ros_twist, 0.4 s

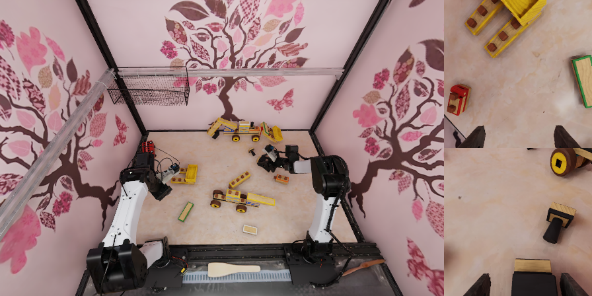R 472 -180 43, 50 72 -48, 82 -57 0, 59. L 251 316 160, 34 -6 -94, -70 -69 -21, 59. Camera -123 63 887, 63 -1 -77, -2 -100 0

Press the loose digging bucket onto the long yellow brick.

right_twist: {linear: {x: 0.001, y: 0.001, z: -0.001}, angular: {x: 0.01, y: -0.01, z: 0.00}}
right_gripper: {position: 0.060}
left_twist: {linear: {x: 0.000, y: 0.000, z: 0.000}, angular: {x: 0.00, y: 0.00, z: 0.00}}
left_gripper: {position: 0.059}
